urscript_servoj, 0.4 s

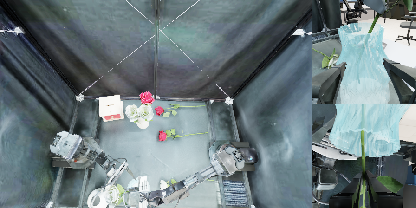R joints 28 24 -14 -46 39 50, -212 124 228, 6 82 -57, -99 -2 -13, 2. L joints -17 11 67 19 -79 -3, -183 124 145, -59 -81 -2, -81 59 -1, 61. Camera -175 4 1149, 44 -1 -90, 2 -100 2
servoj([0.4828, 0.4154, -0.2490, -0.7983, 0.6735, 0.8749]) # right
rq_move(246) # right
servoj([-0.2953, 0.1990, 1.1710, 0.3262, -1.3743, -0.0540]) # left
rq_move(0) # left

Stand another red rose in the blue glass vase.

rq_move(70) # right
